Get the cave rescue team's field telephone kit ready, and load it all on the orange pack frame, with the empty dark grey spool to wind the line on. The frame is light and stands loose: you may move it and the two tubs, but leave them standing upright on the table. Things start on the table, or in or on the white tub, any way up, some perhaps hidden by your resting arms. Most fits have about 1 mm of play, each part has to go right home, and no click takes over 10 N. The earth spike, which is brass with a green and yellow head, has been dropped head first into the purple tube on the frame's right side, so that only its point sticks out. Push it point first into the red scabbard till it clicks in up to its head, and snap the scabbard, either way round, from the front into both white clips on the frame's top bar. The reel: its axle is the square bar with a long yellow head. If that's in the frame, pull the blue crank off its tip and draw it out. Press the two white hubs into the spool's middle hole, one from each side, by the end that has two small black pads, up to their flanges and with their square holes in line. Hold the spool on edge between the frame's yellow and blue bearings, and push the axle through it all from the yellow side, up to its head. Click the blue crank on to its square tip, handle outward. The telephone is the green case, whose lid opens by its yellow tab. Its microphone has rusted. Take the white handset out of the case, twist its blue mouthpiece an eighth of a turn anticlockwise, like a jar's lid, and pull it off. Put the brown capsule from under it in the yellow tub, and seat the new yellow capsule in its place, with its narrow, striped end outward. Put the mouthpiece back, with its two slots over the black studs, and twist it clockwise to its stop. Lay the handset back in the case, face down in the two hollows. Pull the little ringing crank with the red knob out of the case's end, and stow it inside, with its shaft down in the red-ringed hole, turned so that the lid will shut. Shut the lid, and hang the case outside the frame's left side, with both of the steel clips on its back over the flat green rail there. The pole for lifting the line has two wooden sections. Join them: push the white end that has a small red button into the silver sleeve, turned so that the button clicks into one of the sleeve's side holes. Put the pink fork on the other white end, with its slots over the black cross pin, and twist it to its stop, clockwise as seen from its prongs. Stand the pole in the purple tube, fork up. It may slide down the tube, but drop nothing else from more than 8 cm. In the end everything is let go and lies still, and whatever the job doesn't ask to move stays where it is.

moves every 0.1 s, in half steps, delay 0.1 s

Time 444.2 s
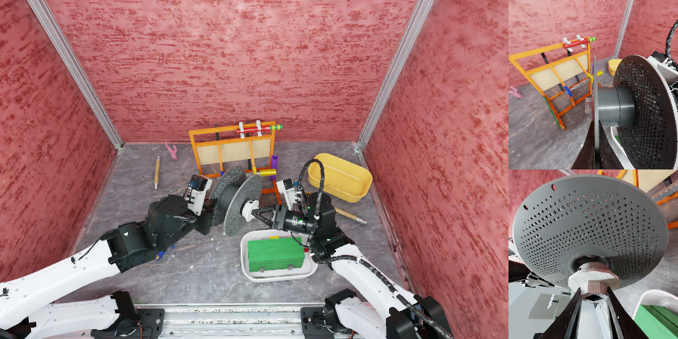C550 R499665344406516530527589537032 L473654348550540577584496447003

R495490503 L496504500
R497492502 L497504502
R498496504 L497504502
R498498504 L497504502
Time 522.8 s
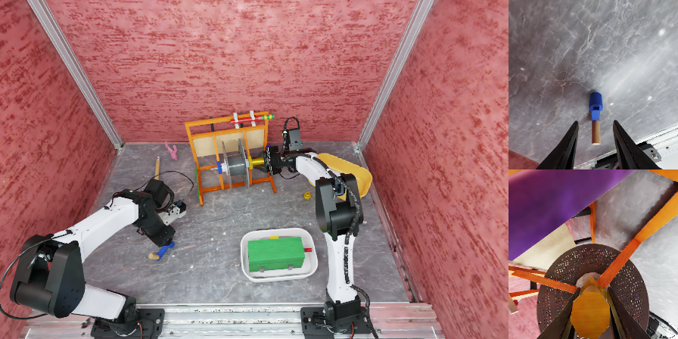C550 R499691414423554533517568429034 L424708342503600504578500438046

L500532500
L499532498
L499530498
L500530496
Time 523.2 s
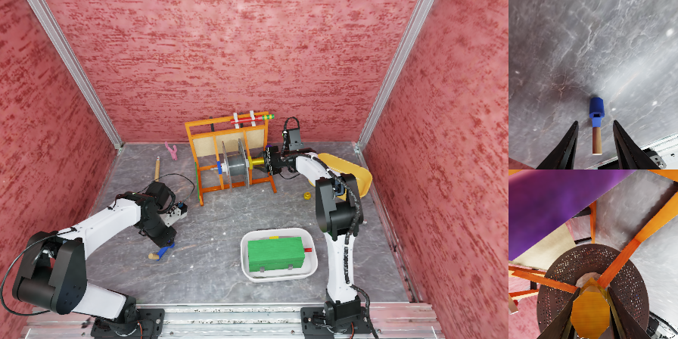C550 R499691414423554533517568429034 L424711343504600505578500438046

L499528494
L499522494
L499516494
L499512494
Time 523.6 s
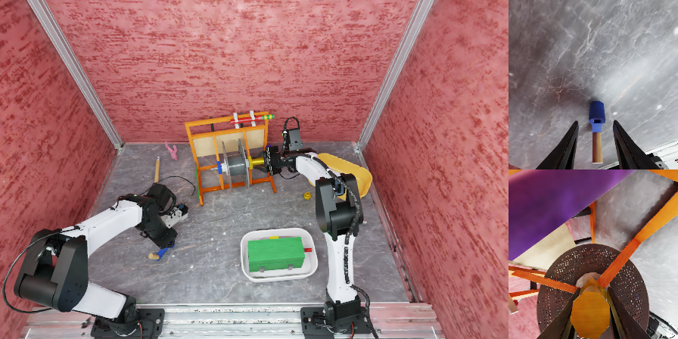C550 R499691414423554533517568429034 L425713343504600505578500438046

L498512492
L498512492
L498512492
L498512492
L498512492
L498512492
L498512492
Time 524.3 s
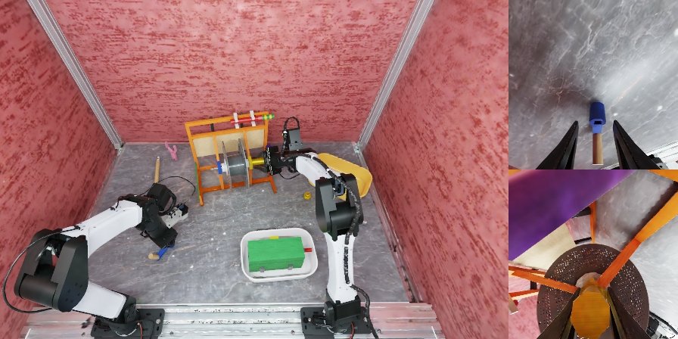C550 R499691414423554533517568429034 L425713343504600505578500438046

L499508494
L499504498
hold
hold
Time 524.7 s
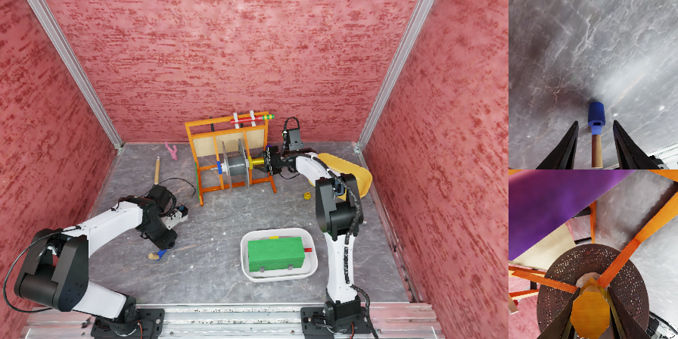C550 R499691414423554533517568429034 L424714343504600505578500438046

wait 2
L499510498
L499516498
L500520500
L501514502
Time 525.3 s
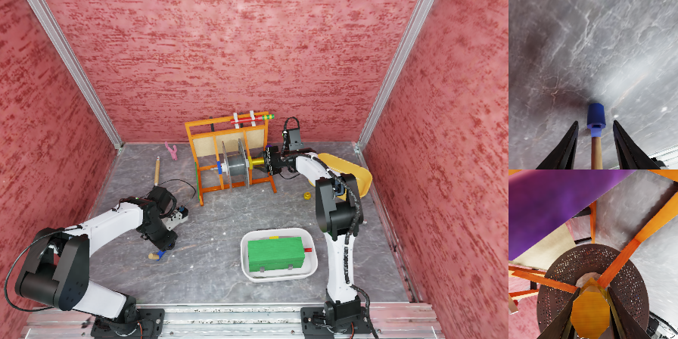C550 R499691414423554533517568429034 L424716342503600504578500438046

L501512506
L501512506
L500516504
L501516502
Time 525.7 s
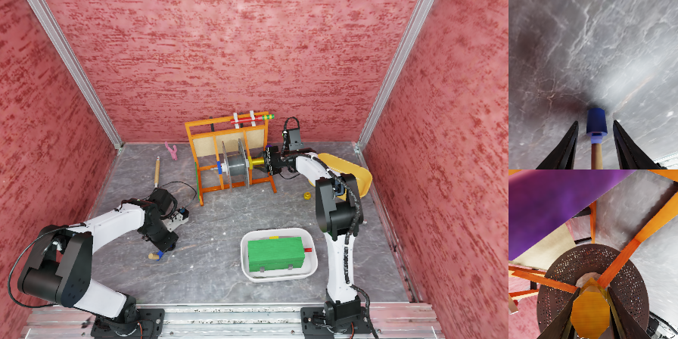C550 R499691414423554533517568429034 L424718342504600504578500438046

L502510503
L500504504
L500500504
hold
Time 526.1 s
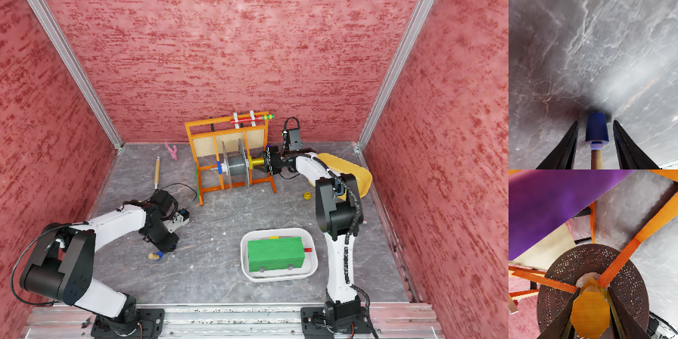C550 R499691414423554533517568429034 L424720342504600504578500438046

hold
hold
L500500500502500499465
L500500500502500499465
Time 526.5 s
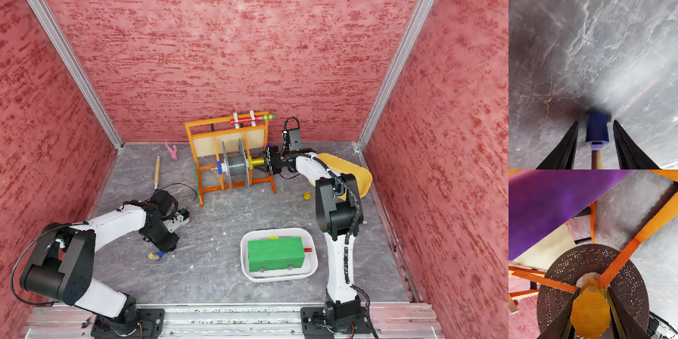C550 R499691414423554533517568429034 L424720342504600505578500438038

L500498500500500500482
L500498500500498500489
L500498500500498500489
L500498500500498500489
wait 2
L500480500
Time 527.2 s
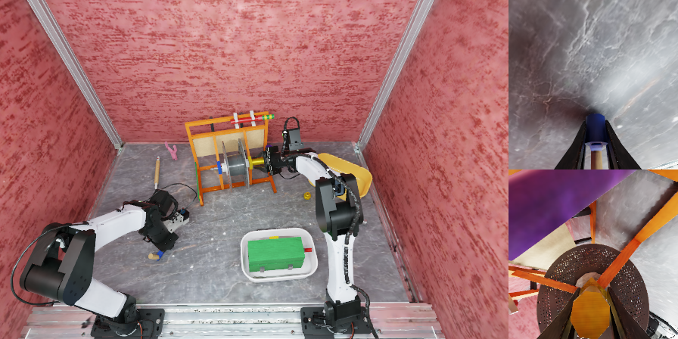C550 R499691414423554533517568429034 L424720342504600505578500438023

L500460500
L500442504
L502426508
L502424508
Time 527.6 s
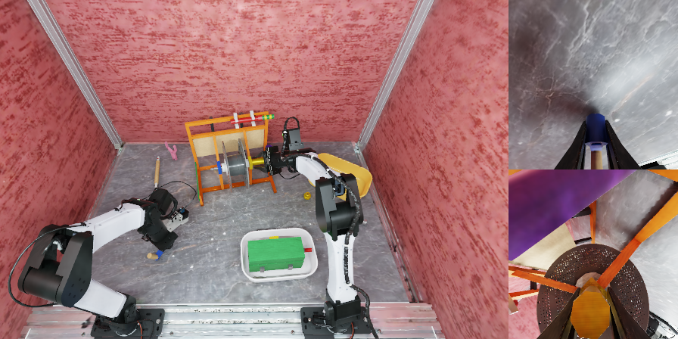C550 R499691414423554533517568429034 L424717342504600504579499438023

L500430500
L498450497
L499468494
L498480497
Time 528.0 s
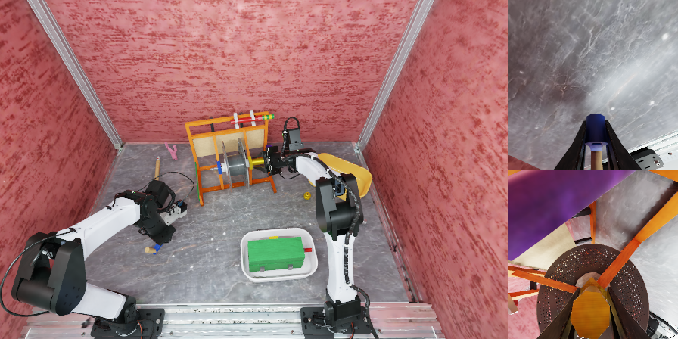C550 R499691414423554533517568429034 L425709343504600505579500439023

L500482500
L500482504
L501482506
L502482508506502499490
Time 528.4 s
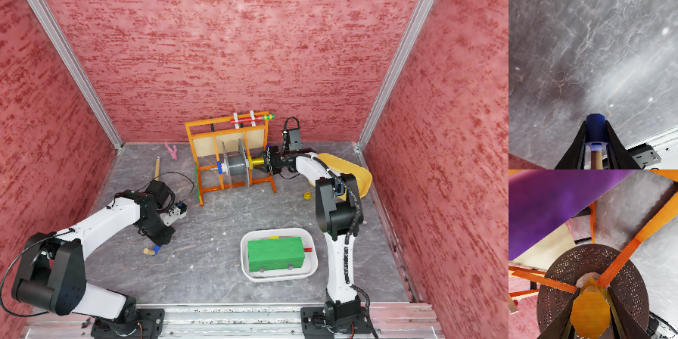C550 R499691414423554533517568429034 L424709342503600503579499439023

L502482508506502499490
L502482508506502499490
L502482508506502499490
L502482508506502499490
L502484508
L501488506
L500494504
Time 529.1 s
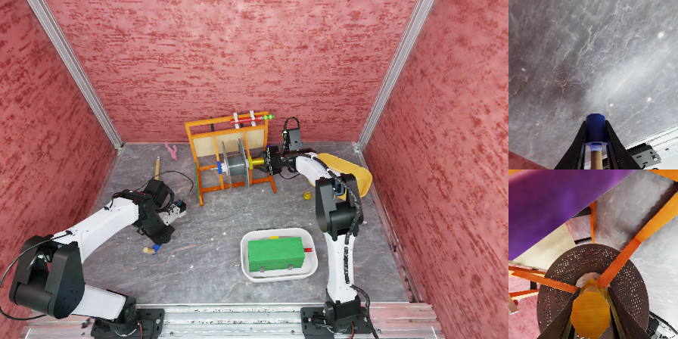C550 R499691414423554533517568429034 L425707343504600505579500439023

hold
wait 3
L512498539513508490490
L524498577527514479490
L536490623545524470490
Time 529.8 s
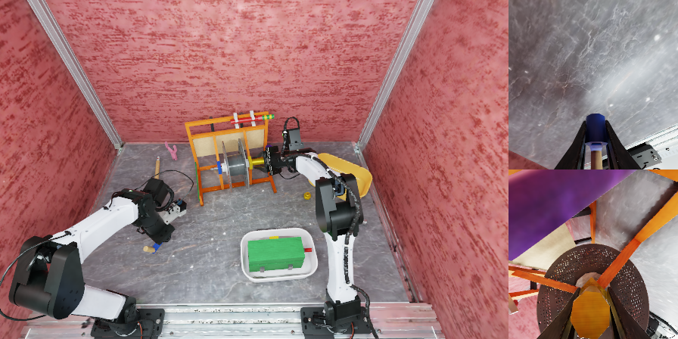C550 R499691414423554533517568429034 L426706344506600507577500437023

L540486656558530464490
L539472678571540463490
L539458687581546464490
L539444687592552470490
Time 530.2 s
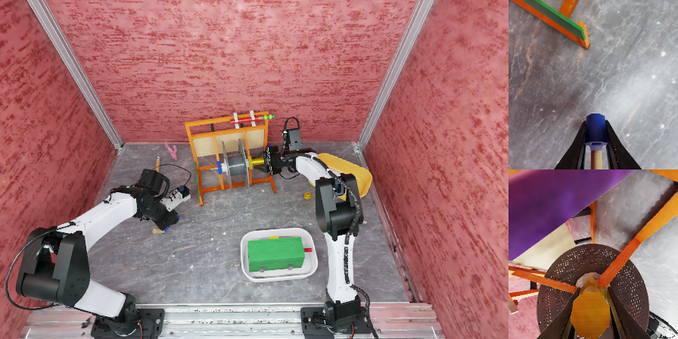C550 R499691414423554533517568429034 L430705363524593528569504428023

L543434685598558473490
L544428668602562479490
L543424654607564484490
L543424628610566489490
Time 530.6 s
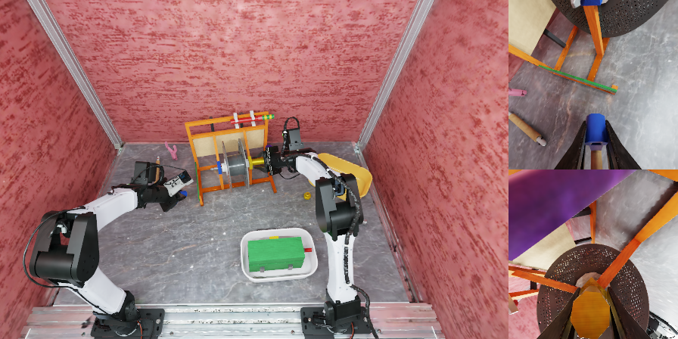C550 R499691414423554533517568429034 L434701386545573551551526418023

L542422610612568492490
L540426584616568497490
L538430561618568501490
L535436535620566504490
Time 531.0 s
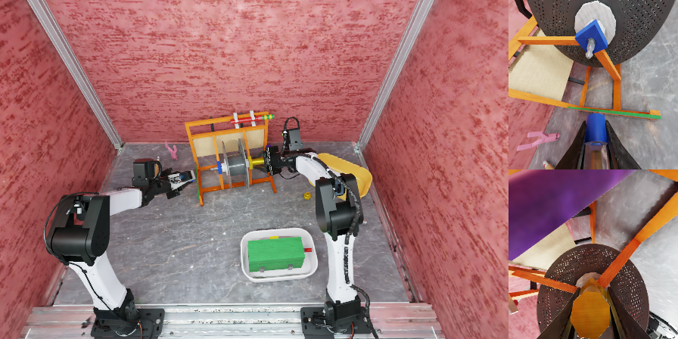C550 R499691414423554533517568429034 L440698401565545561529559425024

L532444513620564508490
L523452495614558510490
L517460482605550511490
L523466481583538510490
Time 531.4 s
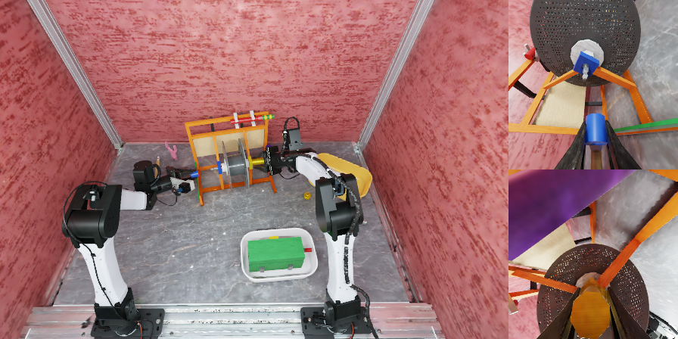C550 R499691414423554533517568429034 L444695404582519555509589455024

L533470485565528507490
L541476494544518503490
L546484502529510501490
L536492501517506501490
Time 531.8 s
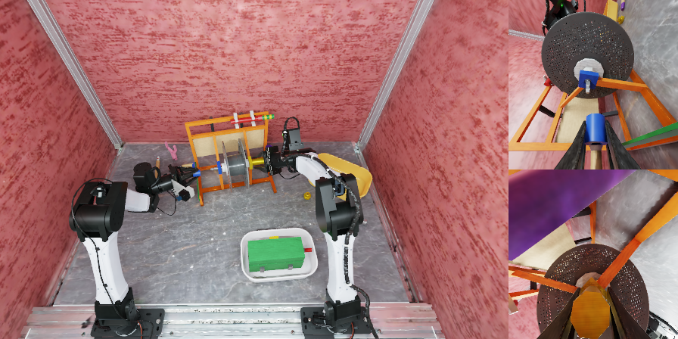C550 R499691414423554533517568429034 L448691403588508547502598481024

L517498501512502500490
L500502504507498500490
L494504506506496499490
L494504506506496499490
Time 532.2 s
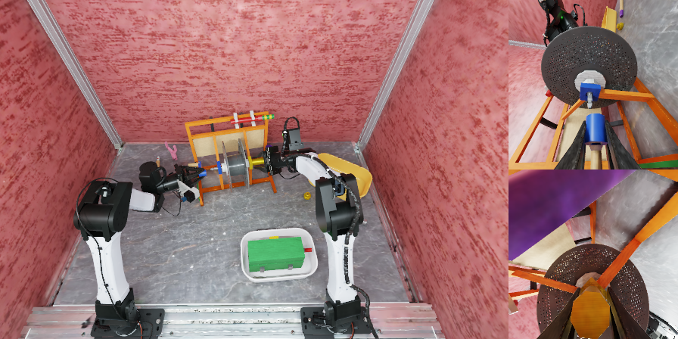C550 R499691414423554533517568429034 L453690402589506544501599484024

L494504506506496499490
L494506506
L494506506
L494506506
